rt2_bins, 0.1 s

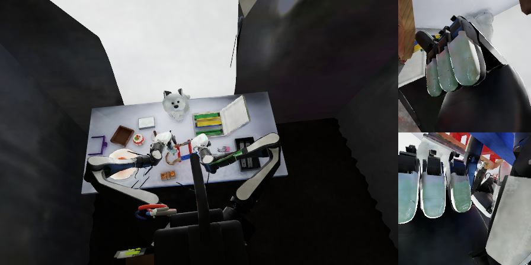R 319 -44 114, -8 31 -95, -99 -17 3, 38, tips 29 99 70, 35 38 77, 15 70 -3, 30 67 -19, 44 66 -31. L 397 100 70, -1 -51 -86, 99 9 -6, 39, tips 7 -107 87, 6 -43 90, 16 -80 19, 36 -79 13, 54 -79 7. Camera -182 -5 1281, 48 -3 -88, -9 -100 -1

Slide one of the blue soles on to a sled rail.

0 139 124 136 129 127 126 139 128 128 128 128 128 128 128 128 128 128 128 128 128 128 128 123 125 141 135 127 116 87 128 126 128 128 130 128 128 128 128 128 128 128 128 128 128
